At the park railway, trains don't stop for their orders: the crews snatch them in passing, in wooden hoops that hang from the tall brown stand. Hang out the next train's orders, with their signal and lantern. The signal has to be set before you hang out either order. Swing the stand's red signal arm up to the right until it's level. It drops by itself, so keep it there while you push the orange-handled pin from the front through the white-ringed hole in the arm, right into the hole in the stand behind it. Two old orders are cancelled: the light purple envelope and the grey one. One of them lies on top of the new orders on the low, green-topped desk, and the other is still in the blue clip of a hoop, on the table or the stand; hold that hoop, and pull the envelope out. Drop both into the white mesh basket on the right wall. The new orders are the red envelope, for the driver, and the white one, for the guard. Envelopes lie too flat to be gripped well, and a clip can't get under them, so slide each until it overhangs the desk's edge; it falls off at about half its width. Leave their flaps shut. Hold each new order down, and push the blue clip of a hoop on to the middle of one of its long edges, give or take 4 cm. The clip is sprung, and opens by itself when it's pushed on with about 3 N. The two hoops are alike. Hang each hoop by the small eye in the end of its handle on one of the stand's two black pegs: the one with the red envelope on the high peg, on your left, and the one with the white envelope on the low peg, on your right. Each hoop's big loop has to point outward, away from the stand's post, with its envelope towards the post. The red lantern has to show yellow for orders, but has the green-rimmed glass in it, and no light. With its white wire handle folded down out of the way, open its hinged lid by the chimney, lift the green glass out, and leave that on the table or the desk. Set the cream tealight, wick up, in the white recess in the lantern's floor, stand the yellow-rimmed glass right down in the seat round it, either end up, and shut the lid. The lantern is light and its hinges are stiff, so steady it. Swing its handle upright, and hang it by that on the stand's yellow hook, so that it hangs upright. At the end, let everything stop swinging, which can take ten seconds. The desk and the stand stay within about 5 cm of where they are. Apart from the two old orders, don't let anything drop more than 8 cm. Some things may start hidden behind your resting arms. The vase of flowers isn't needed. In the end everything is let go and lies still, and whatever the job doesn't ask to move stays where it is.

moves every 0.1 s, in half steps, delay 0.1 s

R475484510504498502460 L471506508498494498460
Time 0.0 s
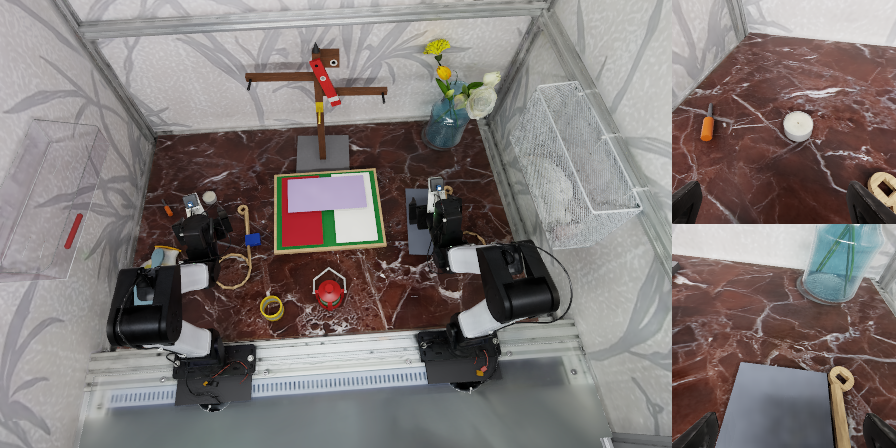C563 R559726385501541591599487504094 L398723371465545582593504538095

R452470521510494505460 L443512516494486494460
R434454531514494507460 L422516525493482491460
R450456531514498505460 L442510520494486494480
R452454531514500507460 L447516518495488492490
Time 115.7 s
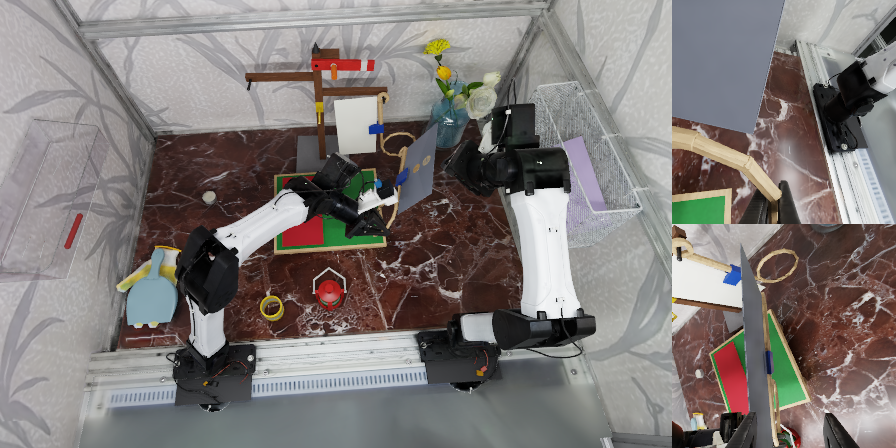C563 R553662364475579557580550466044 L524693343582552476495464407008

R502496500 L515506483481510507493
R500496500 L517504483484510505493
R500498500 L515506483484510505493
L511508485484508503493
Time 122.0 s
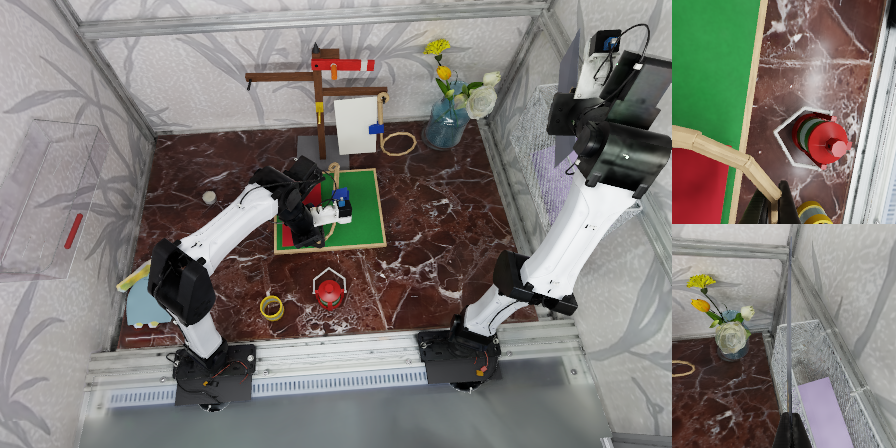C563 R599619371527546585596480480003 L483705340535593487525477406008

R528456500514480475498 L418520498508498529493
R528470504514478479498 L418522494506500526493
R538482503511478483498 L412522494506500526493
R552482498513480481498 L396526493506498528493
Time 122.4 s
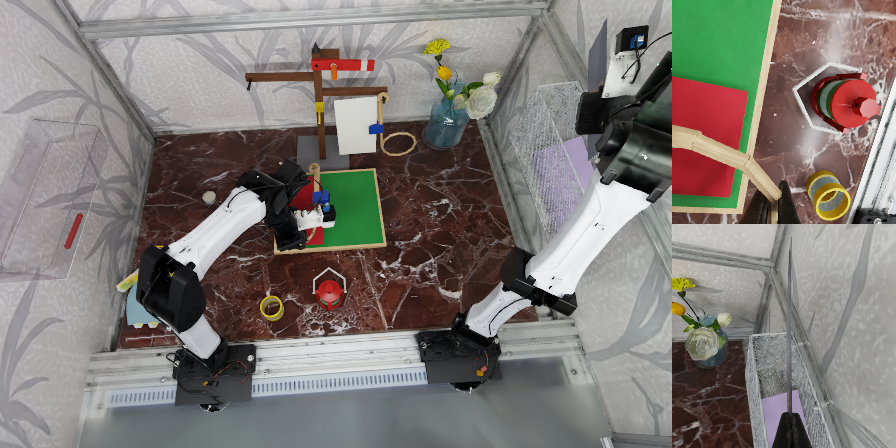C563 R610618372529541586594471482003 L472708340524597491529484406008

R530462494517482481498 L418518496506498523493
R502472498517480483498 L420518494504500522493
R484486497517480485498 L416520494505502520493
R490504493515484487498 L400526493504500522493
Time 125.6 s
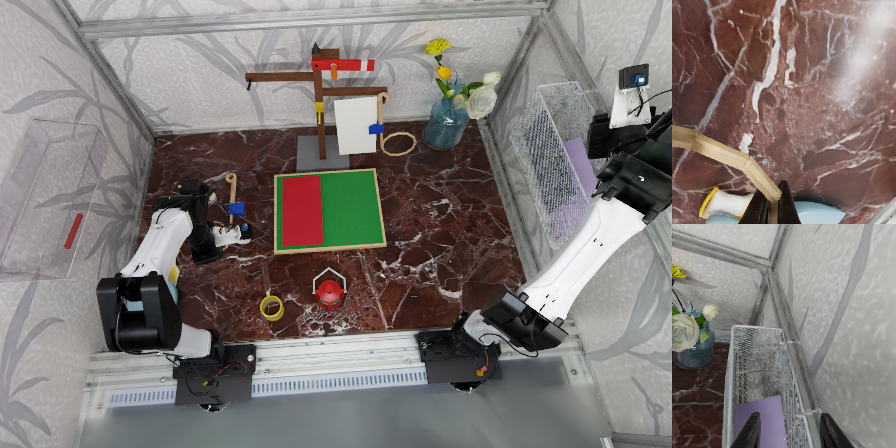C563 R618627371525531592592463488040 L415722339495600500535501406008

hold
hold
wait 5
R498496494
R497490486
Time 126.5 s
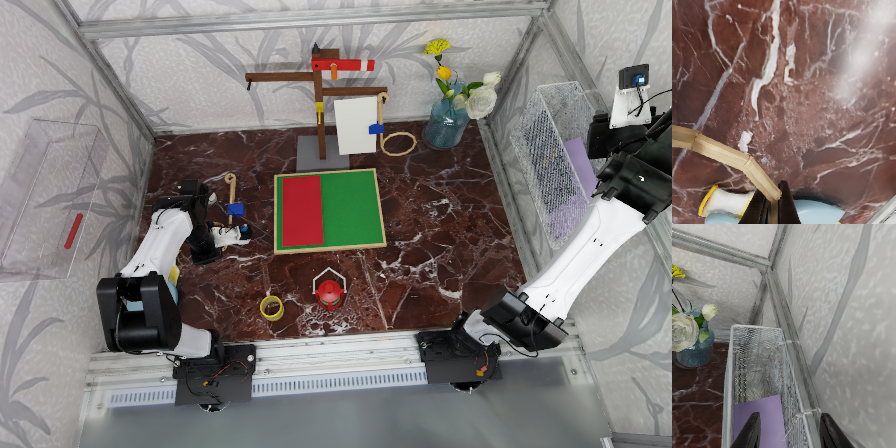C563 R618627371525531592592463487040 L415722339495600500535501407008

R488474469
R477456456
R450478466496486498531
R427512483492476499531
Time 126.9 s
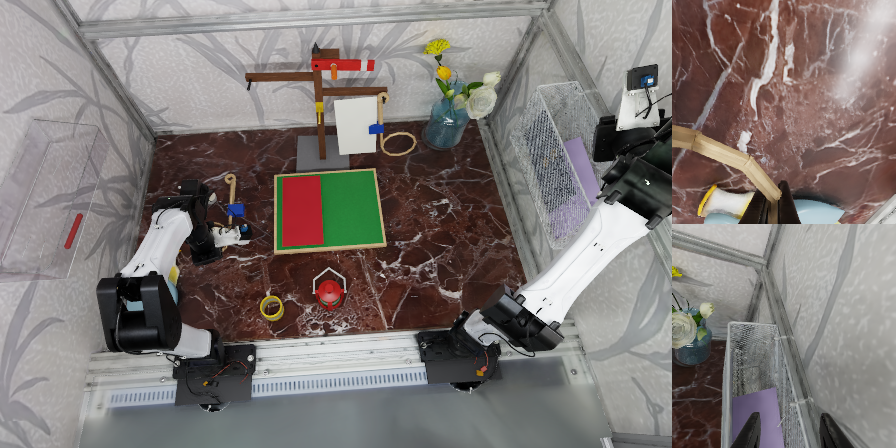C563 R618623367527531591592463485047 L415722339495600499535501407008

R420542494488472501516
R412552502488468501500
R412550504490466499500
R411548506490466499500
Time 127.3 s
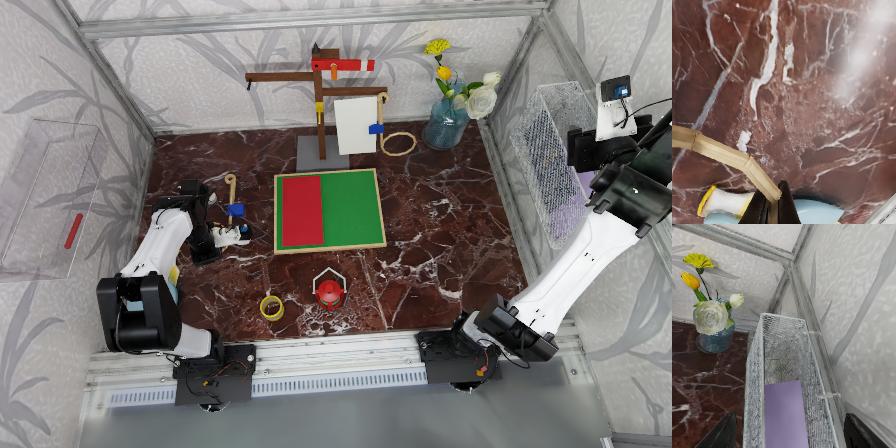C563 R608630365517537591593463498070 L415722339495600499535501407008

R436530504494474498500
R435528506494476498500
R431534505494474498500
R417546506492470499500
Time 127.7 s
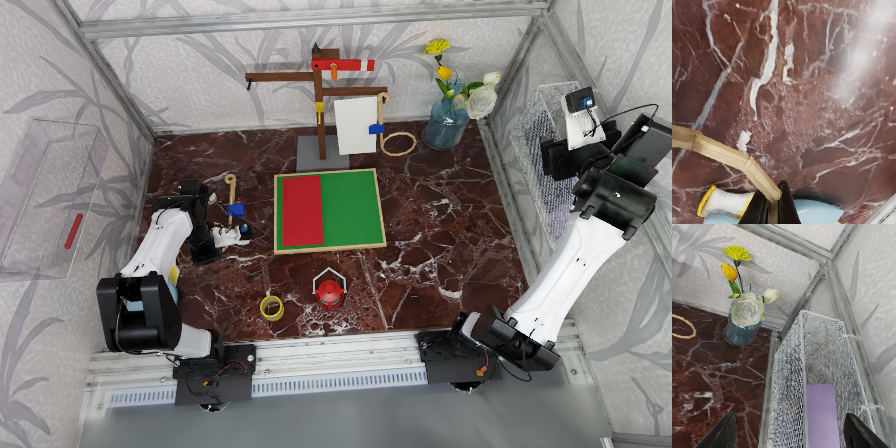C563 R598636366505542590592463513070 L415722339495600499535501407008

R442528502496478498500
R444526502496478498500
R438530504496476496500
R421542505494472498500
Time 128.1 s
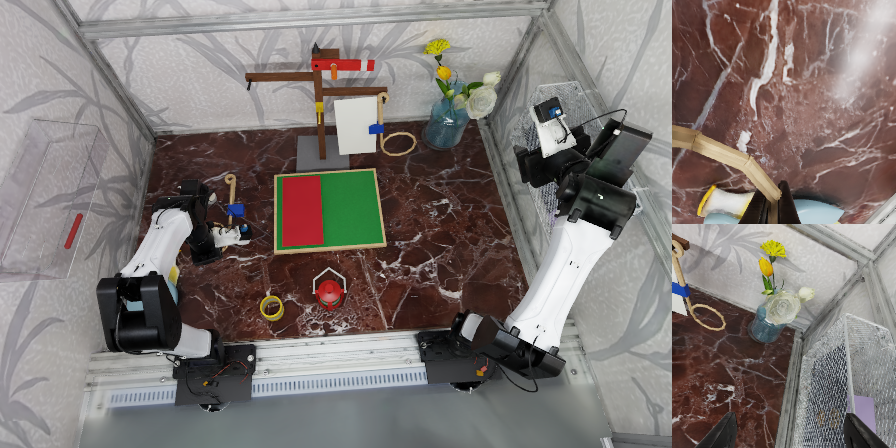C563 R588644367493547588590465526070 L415722339495600499535501407008

R444526504498480498500
R448522504500480496500
R443524508500478496500
R425538509496472496500
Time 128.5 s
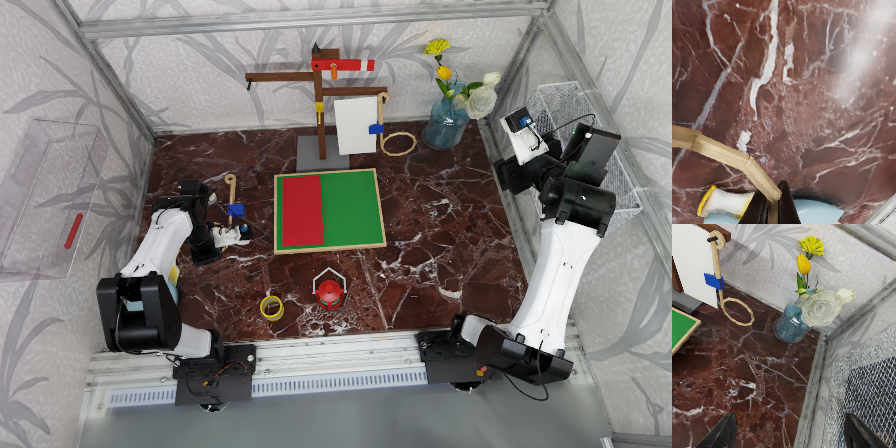C563 R578651367483552584586467538070 L415722339495600499535501407008

R447522506498480496500
R449522506500482496500
R443526508500480496500
R425540509496474498500
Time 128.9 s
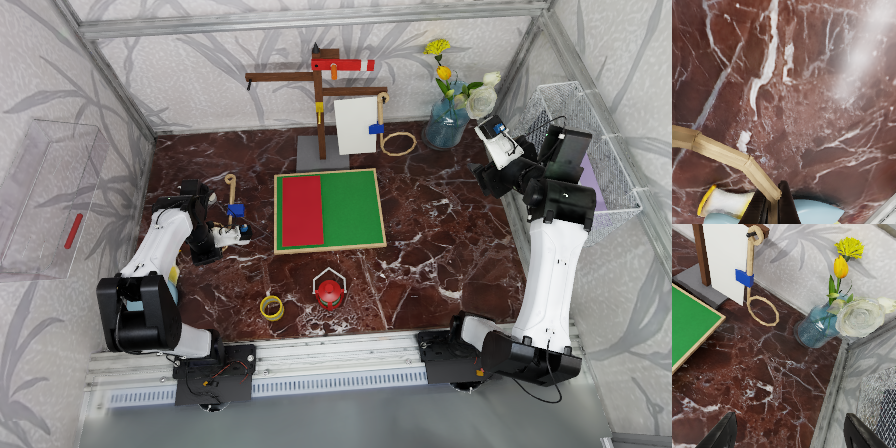C563 R568657368473556579580468550070 L415722339495600499535501407008

R447524506498480498500
R451524509500482498500
R445530512498478498500
R425546513494472500500
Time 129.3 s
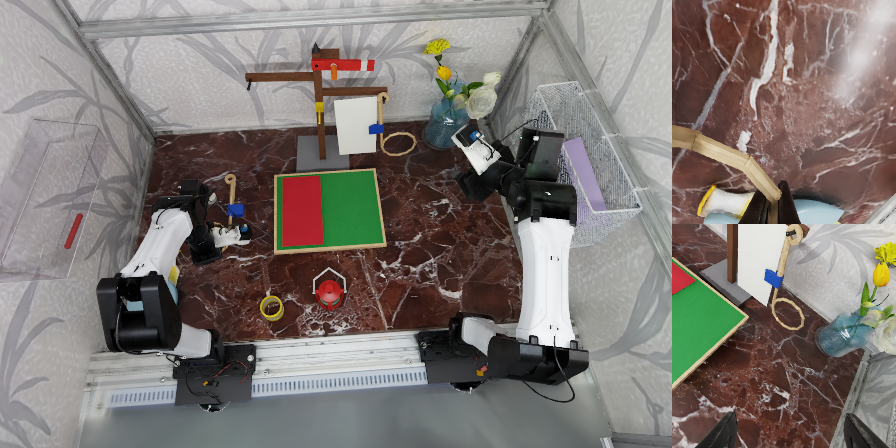C563 R559663368465559573574469560070 L415722339495600499535501407008

R445530512496480500500
R447530512498480500500
R441532512498478500500
R425544513494472500500
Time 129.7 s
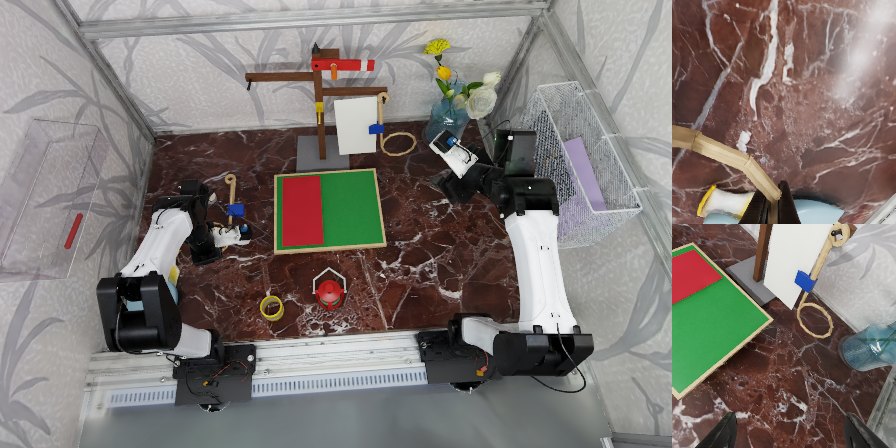C563 R550670369457562566566472569070 L415723339495600499535501407008

R443534512496480500500
R443532512496480500500
R437532510498478502500
R421542511496472502500
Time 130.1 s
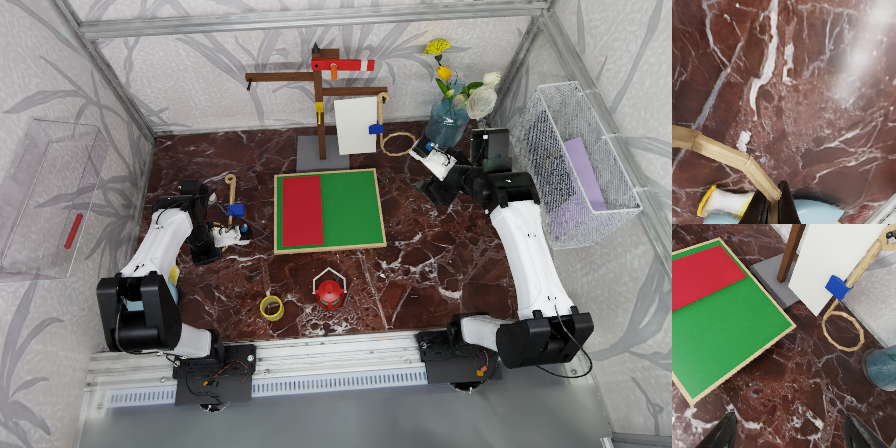C563 R541676370451565558558475578070 L415723339495600499535501407008

R441536508496478502500
R439534508496478502500
R433532507496474504500
R415540506494468504500
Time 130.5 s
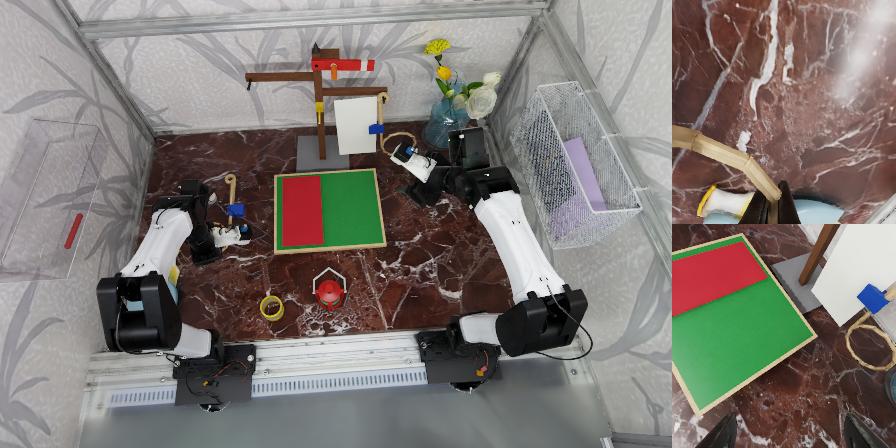C563 R533683371446569549549478584070 L415723339495600499535501407008

R436532504494474504500
R436528504496476504500
R430522503498474506500
R413530506496468506500
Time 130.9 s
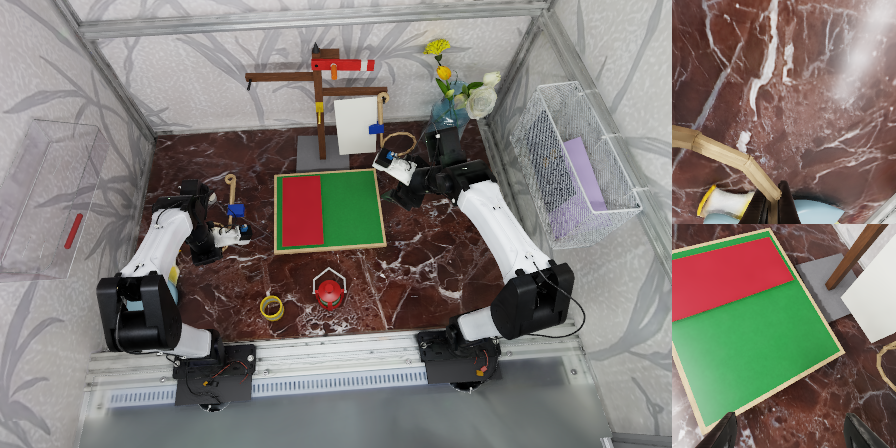C563 R524691372442572539539483590070 L415723339495600499535501407008

R431520505496474506500
R431516507497474508500
R427514505497472508500
R411524506495468508500
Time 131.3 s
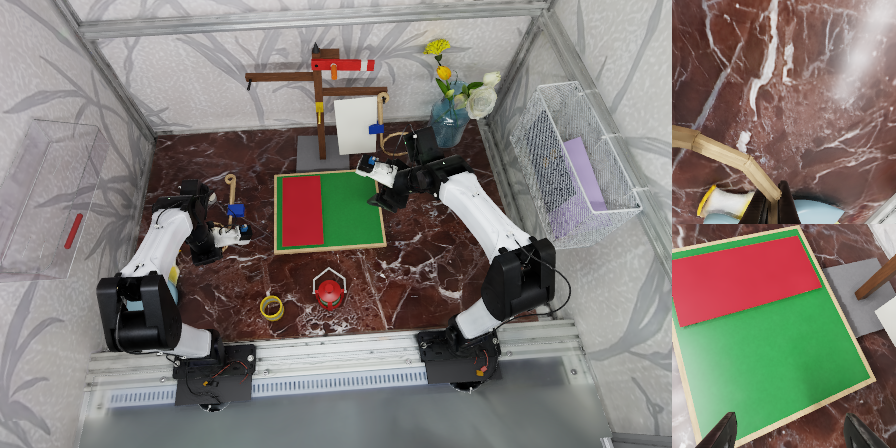C563 R515698373439574528528487595070 L415723339495600499535501407008

R430518503495474508500
R432522499495474508500
R428520501495472508500
R416524502493470508500
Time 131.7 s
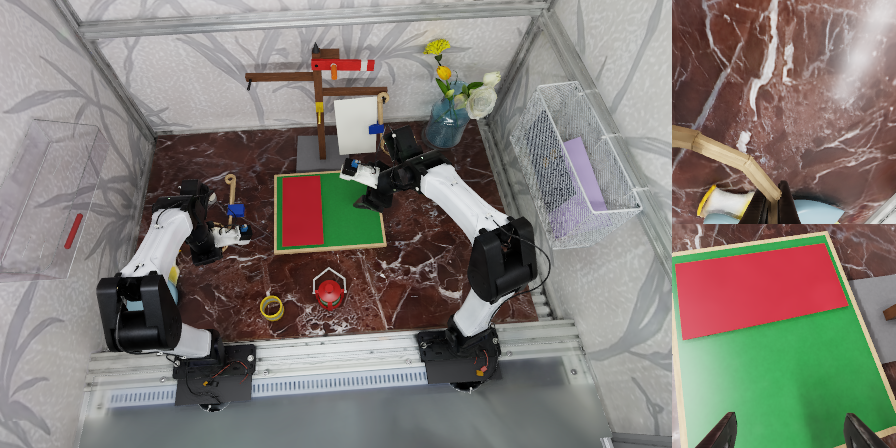C563 R505704374436575518517491598070 L415723339495600499535501407008

R430522497493474508500
R442520492492476505500
R450510493494480506500
R448508494494480506500
